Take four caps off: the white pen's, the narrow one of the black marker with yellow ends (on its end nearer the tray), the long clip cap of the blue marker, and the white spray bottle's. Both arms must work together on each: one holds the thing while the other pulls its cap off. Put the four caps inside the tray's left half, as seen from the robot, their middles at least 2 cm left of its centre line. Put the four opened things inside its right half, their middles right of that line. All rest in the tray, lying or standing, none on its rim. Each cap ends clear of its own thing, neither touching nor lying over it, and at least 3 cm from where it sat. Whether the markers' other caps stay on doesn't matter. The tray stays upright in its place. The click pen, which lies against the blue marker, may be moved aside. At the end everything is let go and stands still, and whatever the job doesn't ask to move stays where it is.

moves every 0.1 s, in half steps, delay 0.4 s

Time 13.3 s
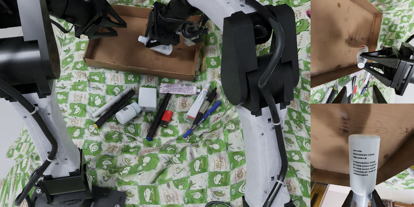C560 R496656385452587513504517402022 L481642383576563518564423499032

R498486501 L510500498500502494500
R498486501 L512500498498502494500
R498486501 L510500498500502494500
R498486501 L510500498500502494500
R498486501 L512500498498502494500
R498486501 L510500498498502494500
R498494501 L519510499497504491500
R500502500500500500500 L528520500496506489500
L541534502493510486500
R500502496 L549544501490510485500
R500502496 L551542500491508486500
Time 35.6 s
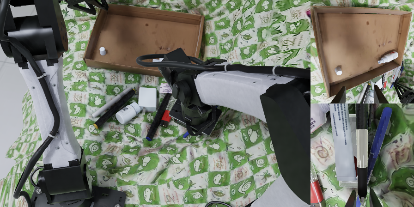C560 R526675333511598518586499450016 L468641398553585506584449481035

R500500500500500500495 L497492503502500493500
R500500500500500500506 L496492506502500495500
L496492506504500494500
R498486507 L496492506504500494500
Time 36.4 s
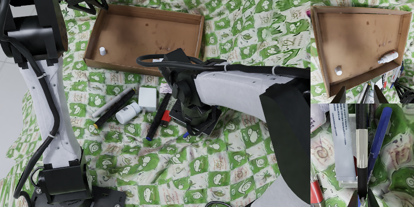C560 R527675333511598518586499450011 L468641398553585506584449481035

R419426488522494507500 L496492506504500494500
R399460465520492503500 L497492503502500495500
R403478457518496502500 L497492503502500493500
R428504471517502500500 L497492503502500493500
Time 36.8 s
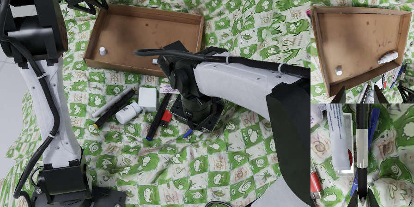C560 R527668331515598512586494450011 L468641398553585506584449481035

R449530485513504501500 L496492506502500495500
R474546499511506500500 L496492506504500494500
R496554495505506496500 L496492506504500494500
R503542497505504496500 L496492506502500495500
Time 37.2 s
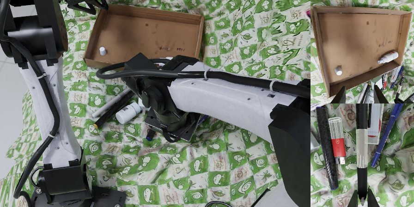C560 R512665324512597519591497458011 L468641398553585506584449481035

R502530499 L497492503502500493500
R500514500 L496492506502500495500
R498504501 L496492506504500494500
L496492506504500494500
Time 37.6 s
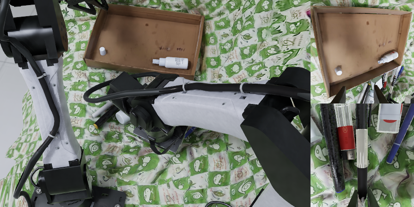C560 R507673323511597522590500456011 L468641398553585506584449481035

L496492506502500495500
R496498501503500497514 L497492503502500493500
R499498503501500497514 L496492506502500495500
R498500501500500500508 L496492506504500494500
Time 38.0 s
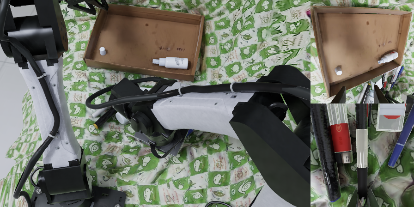C560 R508676323512597523589499455011 L468641398553585506584449481035

L496492506504500494500
L496492506502500495500
L497492503502500493500
L496492506502500495500
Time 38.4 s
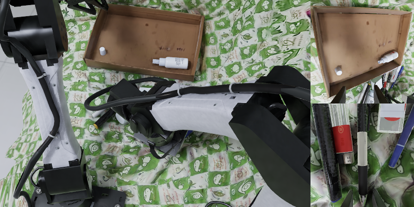C560 R508675323513596525590499455024 L468641398553585506584449481035

L496492506504500494500
L496492506504500494500
L495492504502500495500
L497492503502500493500
L496492506502500495500
L496492506504500494500
L496492506504500494500
L496492506502500495500
L497492503502500493500
L496492506502500495500
L496492506504500494500
L496492506504500494500
L495492504502500495500
L497492503502500493500
L496492506502500495500
L496492506504500494500
L496492506504500494500
L495492504502500495500
L497492503502500493500
L496492506502500495500
L496492506504500494500
L496492506504500494500
L497492503502500495500
L497492503502500493500
R496482506 L497492503502500493500
R491468510 L496492506504500494500
R502432510502508499500 L496492506504500494500
R515402512504516500500 L497492503502500493500
R549408522508540504500 L497492503502500493500
R575422536514562510500 L496492506502500495500
R575470536513556506496 L496492506504500494500
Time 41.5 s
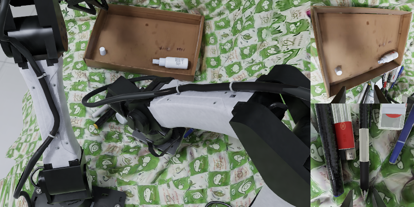C560 R507673322513597521589497455024 L468641398553585506584449481035

R555508528510538505500 L496492506504500494500
R538532516506520500500 L496492506502500495500
R533540509505510496500 L497492503502500493500
R527528505502506495500 L496492506502500495500
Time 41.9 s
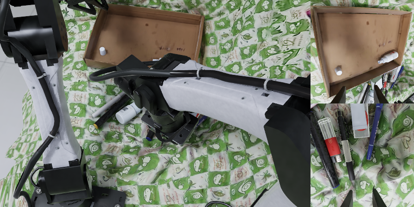C560 R515662324517597516579496439023 L468641398553585506584449481035

R526516501502504493500 L496492506504500494500
R522508502502504495500 L496492506504500494500
R520506503504502494500 L496492506502500495500
R520506503504502494500 L497492503502500493500
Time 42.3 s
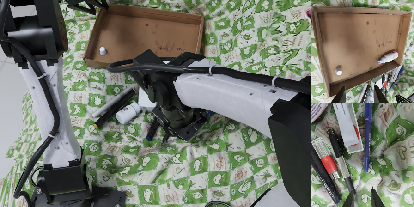C560 R518666326516597516572500431021 L468641398553585506584449481035

R520504501504502494500 L496492506504500494500
R520504503504502494500 L496492506504500494500
R522504502504504494500 L497492503502500493500
R522504502504504494500 L497492503502500493500
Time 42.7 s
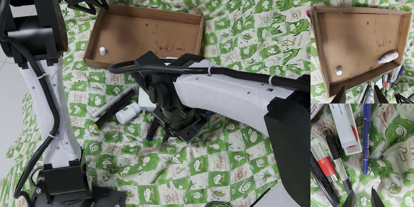C560 R518667326516597516572500430021 L468641398553585506584449481035

R520504503504502494500 L496492506502500495500
R520504503504502494500 L496492506504500494500
R520504503504502494500 L496492506504500494500
R520504503504502494500 L495492504502500495500
R520504503504502494500 L497492503502500493500
R518500504504502494500 L498492505502500495500
R513496506505502496500 L496492506504500494500
R508494505 L496492506504500494500
R506496504 L497492503502500493500
R506496504 L497492503502500493500
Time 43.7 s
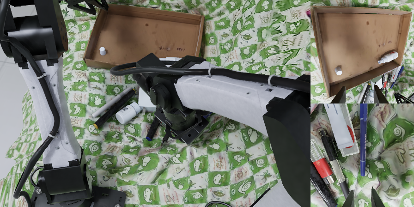C560 R519668326516597515571499430021 L468641398553585506584449481035

R506494504 L496492506502500495500
R506494504 L496492506504500494500
R506494504 L496492506504500494500
R506494504 L496492506502500495500
R506494504 L497492503502500493500
R504494505 L496492506504500494500
R501494504 L496492506504500494500
R501496504 L497492503502500493500
L497492503502500493500
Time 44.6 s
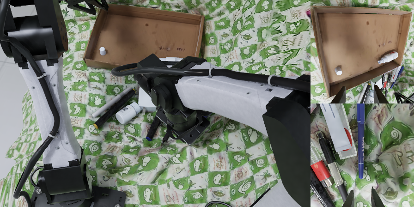C560 R520668326518597515571498430021 L468641398553585506584449481035

L496492506502500495500
L496492506504500494500
L496492506504500494500
R501510504 L496492506502500495500
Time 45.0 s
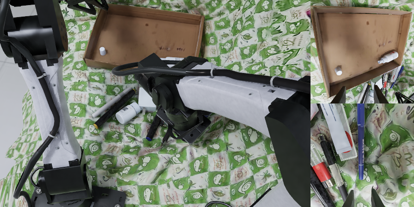C560 R521668326518597517571499429021 L468641398553585506584449481035

R503522509 L497492503502500493500
R507536508 L496492506502500495500
R510546505 L496492506504500494500
R511548500492498495500 L496492506504500494500
R511542496492498495500 L496492506502500495500
R507536497494498496500 L497492503502500493500
R507532495494498496500 L496492506502500495500
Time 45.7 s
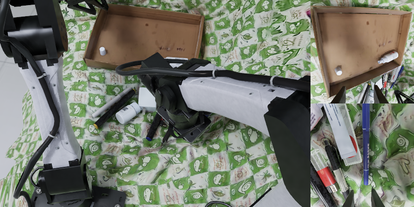C560 R521670329516597520570503429021 L468641398553585506584449481035

R506526493493498494500 L496492506504500494500
R506520493493498494500 L496492506504500494500
R504514494494498496500 L498492505502500495500
R502514495494498496500 L497492503502500493500
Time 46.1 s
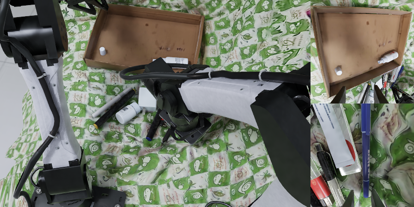C560 R522674330516597520570503429021 L468641398553585506584449481035

R502514495495498498500 L495492504502500495500
R502514495495498498500 L496492506504500494500
R502514495494498496500 L496492506504500494500
R502512495494500496500 L497492503502500493500
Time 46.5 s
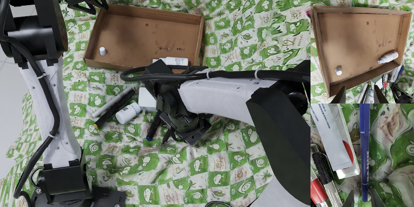C560 R522676330517597519570502429021 L468641398553585506584449481035

R502512495495500498500 L497492503502500493500
R502512495495500498500 L496492506502500495500
R502512495495498498500 L496492506504500494500
R502512495495498498500 L496492506504500494500
R502512495495498498500 L495492504502500495500
R502512493495500498500 L497492503502500493500
R500512494495500498500 L498492505502500495500
R500510494 L496492506504500494500
R500510496 L496492506504500494500
R500508496 L497492503502500493500
R500510496 L497492503502500493500
R500508496 L496492506502500495500
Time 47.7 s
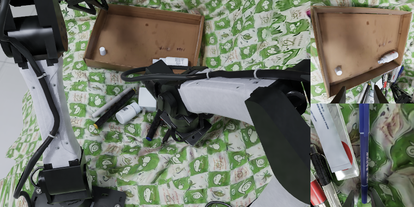C560 R523677330517597519570501429021 L468641398553585506584449481035

R500508496 L496492506504500494500
R500508496 L496492506504500494500
R500508496 L496492506502500495500
R500508496 L497492503502500493500
R499508496 L496492506504500494500
R499504496 L496492506504500494500
L497492503502500493500
L497492503502500493500
L496492506502500495500
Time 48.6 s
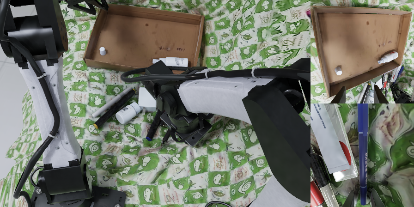C560 R523677329518597518570500429021 L468641398553585506584449481035

R497500499498500501495 L496492506504500494500
R498500501498500501495 L496492506504500494500
R498500501500500500492 L496492506502500495500
R498500501500500500493 L497492503502500493500
R498500501498500501494 L496492506504500494500
R498500501498500501495 L496492506504500494500
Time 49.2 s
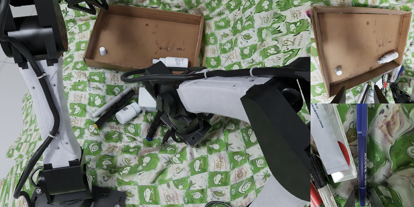C560 R523678329519597517570499429017 L468641398553585506584449481035

R498500501500500500495 L497492503502500493500
R496500501500500500495 L497492503502500493500
R497500499498500501506 L496492506502500495500
L496492506504500494500
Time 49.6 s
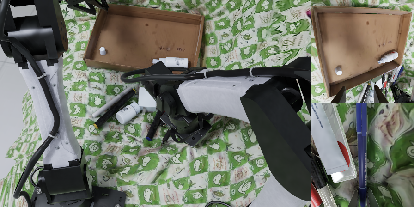C560 R523678329519597517570499429010 L468641398553585506584449481035

L496492506504500494500
R494486507 L496492506502500495500
R492472512 L497492503502500493500
R488434515 L496492506504500494500
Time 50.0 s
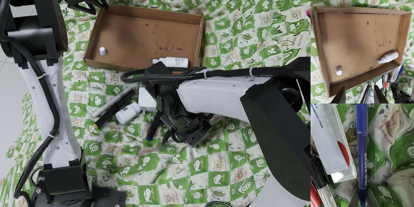C560 R523678329519597517570499429010 L468641398553585506584449481035

R484402519504500505500 L496492506504500494500
R464384541517488517500 L497492503502500493500
R444378561531478531500 L497492503502500493500
R414400585542456549500 L505492496503500490500
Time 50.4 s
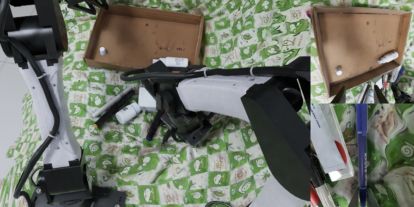C560 R524677328520597515570497429010 L468641398553585506584449481035

R396424600546438560500 L515494490501500487500
R383440603544424567500 L542494463498498477500
R385452587540416566500 L563480447500496472500
R393470563529416560500 L573468443501494470500
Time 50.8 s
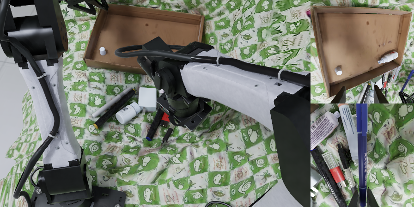C560 R519662334512597523574507433010 L468641398553585506584449481035

R398488547520420552500 L580460451506494470500
R421520517506436534500 L572474471505496475500
R437524504504454522500 L562490483501496480500
R458516501506470511500 L549496495501496487500
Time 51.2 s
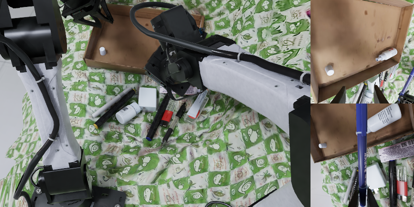C560 R503651355472583548579548461010 L471647393558581502581443485035

R473514502506482504500 L539496496502496489500
R483506500505488502500 L525482497503498490500
R485498499503492503500 L514470497505498492500
R486492497504492505500 L509466501508498493500
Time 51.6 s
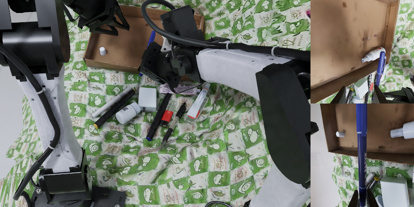C560 R493657362444573540575565488010 L482649387566575504575436485035

R486490497504492505500 L509466501508500493500
R486492497504492505500 L509466501508500493500
R485492495501494504500 L509466501508500493500
R487492494501494504500 L509466501508500493500
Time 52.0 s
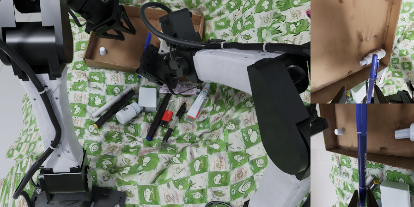C560 R492659363443573539576564491010 L485652387566575503574434488035

R487494494501494504500 L509466501508500493500
R487494494501494504500 L509466501508502493500
R487494494501494504500 L509466501508502493500
R487494494501494504500 L509466501508502493500
R487494494501494504500 L509466501508502493500
R487494494501494504500 L509466501508502493500
R490494495501494504500 L509466501508502493500
R492496496 L509466501508502493500
R495498498 L508470504509502495500
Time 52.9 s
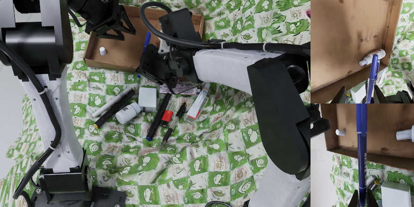C560 R491659363443572539576565492010 L485651387566575503575434488035

L504476505507502495500
L503486503
L501492504
L500492504
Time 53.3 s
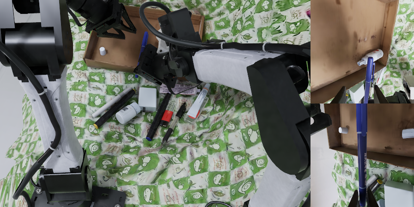C560 R490658362441571538575566493010 L486650387568574504573433487035

L500494504
L500494504
L500494504
L500494504
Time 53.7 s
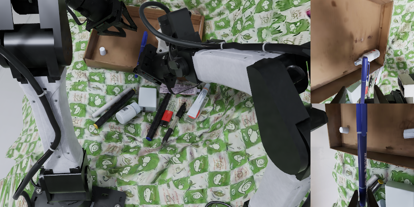C560 R490658362440571538575566494010 L486648387569572505572432486035

L500494504
L510502503504500500500
L518510502506500500500
L531522497
L540536487500498500500
L538544488
L533542486491496499500
L524538489491494499500
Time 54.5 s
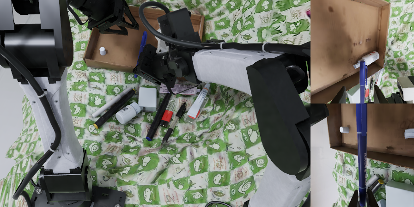C560 R490658362440571538575566494010 L488648388569572507572433482035

L521538492492494501500
L511532489490494502500
L505524490490494502500
L498522490490494502500
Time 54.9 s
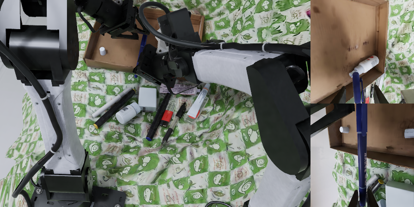C560 R490658362440571538575566494010 L495653388569572509571433479035

L497522493492496501500
L497522493493496503500
L497522493493496503500
L497522493493496503500
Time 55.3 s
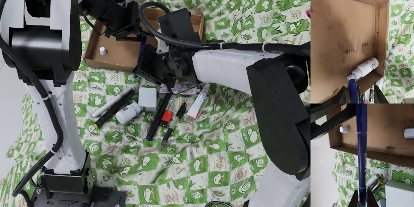C560 R490658362440571538575566494010 L497654388570571509571433480035

L497522493493496503500
L497522493493496503500
L497520493494498502500
L496516495
L497512497
L497510499
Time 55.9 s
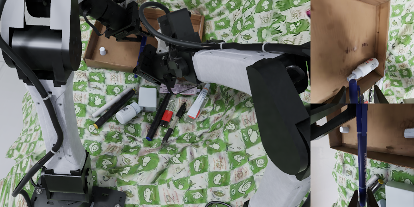C560 R490658362440571538575566494010 L497655388570571509571433481035

L497510499
L497510499
L497510499
L497510499
L497510499
L497510499
L497510499
L497510499
L497510499
L497510499
L497510499
L498508501
L498506501
L500506500
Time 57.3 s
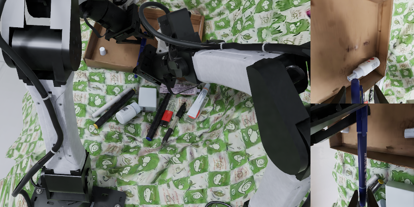C560 R490658362440571538575566494010 L497656387569572508572433482035

L500506500498500501495
L500506500498500501495
L500506500498500501492
L500506500498500501492
L500504500497500499492
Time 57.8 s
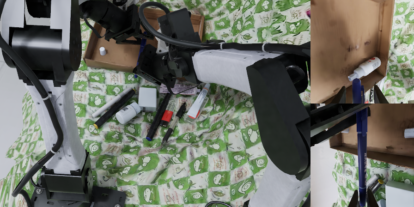C560 R490658362440571538575566494010 L497656387569572508572433483034

L500504500497500499492
L500504500497500499492
L500504500497500499492
L502504499497500499493
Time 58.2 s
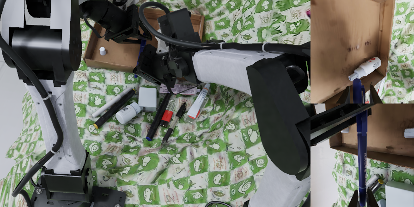C560 R490658362440571538575566494010 L497656387569572508572433483023

L502502499499500498494
L502502499499500498495
L502502499499500498495
L502502499499500498506
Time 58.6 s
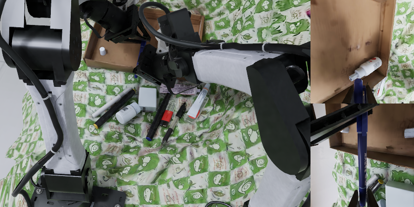C560 R490658362440571538575566494010 L496656387568573508573433483014

hold
hold
hold
R500500500500500500514
R500500500500500500514
